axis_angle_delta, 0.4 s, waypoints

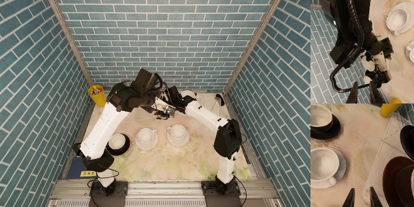R 384 49 201, 24 67 -70, 95 -2 31, 26. L 294 34 413, 55 -46 -69, -53 44 -72, 18. Camera -132 57 892, 65 -1 -76, -1 -100 0

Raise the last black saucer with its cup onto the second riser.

right position: -2.3 4.8 -3.5; rotation: -0.09 -0.84 0.53 12.0; gripper: 2.6
left position: 0.3 -0.2 -0.3; rotation: -0.07 0.95 0.29 0.5; gripper: 1.8
